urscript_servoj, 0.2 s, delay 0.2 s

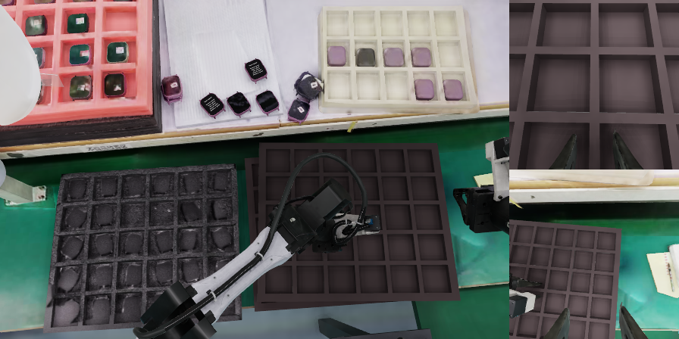R joints -29 80 93 -73 -16 -24, 301 -411 299, 56 1 -83, 1 -100 -1, 44. L joints -56 141 121 -38 24 32, 280 -232 73, -6 -63 -78, -100 9 1, 32. Camera 175 -21 949, 30 -3 -95, -9 -100 0
servoj([-0.5032, 1.4038, 1.6241, -1.2754, -0.2757, -0.4253]) # right
rq_move(132) # right
servoj([-0.9774, 2.4641, 2.1141, -0.6697, 0.4249, 0.5585]) # left
rq_move(167) # left

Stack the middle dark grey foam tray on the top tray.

rq_move(136) # right
servoj([-0.9774, 2.4641, 2.1078, -0.6693, 0.4249, 0.5585]) # left
rq_move(179) # left
